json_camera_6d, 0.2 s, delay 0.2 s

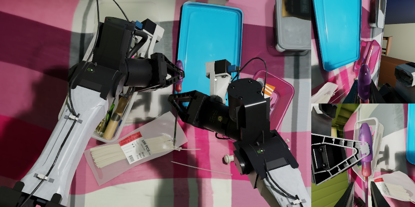R 46 -6 705, -73 -32 61, 57 21 79, 28. L 48 -63 719, 81 -1 58, 58 -12 -81, 19. Camera 861, 0 -15 -99
{"right": {"position": [0.046, -0.006, 0.705], "rotation": [0.380, -0.924, -0.030, 0.570, 0.208, 0.795], "gripper": 0.028}, "left": {"position": [0.048, -0.063, 0.719], "rotation": [-0.078, -0.992, 0.098, 0.576, -0.124, -0.808], "gripper": 0.019}}

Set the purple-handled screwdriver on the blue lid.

{"right": {"position": [0.047, -0.006, 0.714], "rotation": [0.385, -0.923, -0.025, 0.581, 0.221, 0.783], "gripper": 0.028}, "left": {"position": [0.048, -0.063, 0.722], "rotation": [-0.079, -0.992, 0.101, 0.580, -0.128, -0.804], "gripper": 0.003}}
